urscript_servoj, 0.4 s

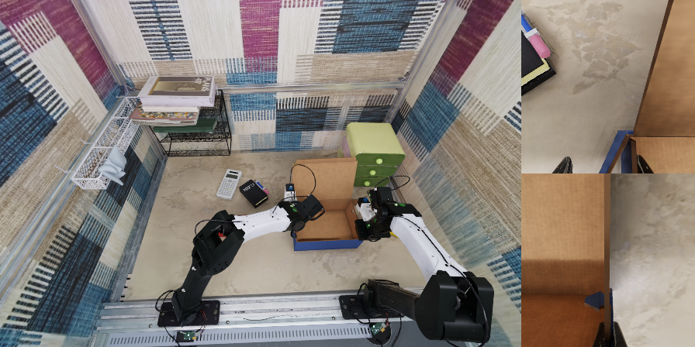R joints -5 68 47 -58 -2 -5, 217 -321 93, 17 2 -98, 1 -100 -2, 5. L joints -58 122 92 -37 -36 -51, 338 -57 81, 66 3 -75, 2 -100 -2, 43. Camera -109 46 883, 63 0 -78, -3 -100 -3
servoj([-0.0816, 1.1855, 0.8179, -1.0099, -0.0334, -0.0874]) # right
rq_move(242) # right
servoj([-1.0210, 2.1240, 1.6096, -0.6382, -0.6349, -0.8916]) # left
rq_move(138) # left

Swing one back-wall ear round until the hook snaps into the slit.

servoj([-0.0808, 1.1831, 0.8139, -1.0185, -0.0266, -0.0857]) # right
rq_move(255) # right
servoj([-1.0250, 2.0868, 1.6096, -0.6098, -0.6482, -0.8816]) # left
rq_move(139) # left
